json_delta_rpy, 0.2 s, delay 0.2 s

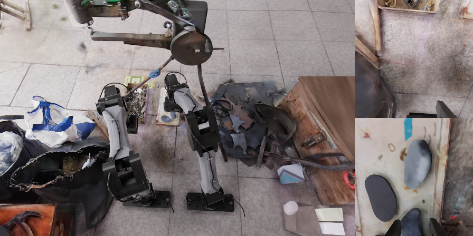R 441 44 37, 23 8 -97, 0 -100 -8, 35. L 249 231 161, 7 0 -100, 9 -100 1, 59. Camera -96 10 965, 46 1 -89, 5 -100 1

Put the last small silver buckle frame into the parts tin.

{"right": {"position": {"x": -12.9, "y": -4.2, "z": 15.2}, "rotation": {"roll": -0.3, "pitch": 0.1, "yaw": 0.4}}}
